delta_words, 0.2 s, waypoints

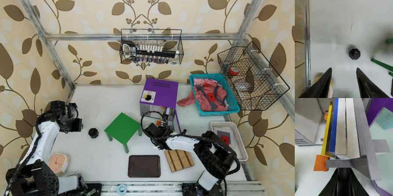R 91 846 444, 21 64 74, 97 -2 -26, 20. L -401 760 416, 0 92 38, 100 -1 2, 55. Camera 907, -1 78 63, 100 1 0

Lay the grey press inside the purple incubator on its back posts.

R left 17 up 8 away 44 tipnear 2 ccw 4 tipleft 5 close 20 L open 1
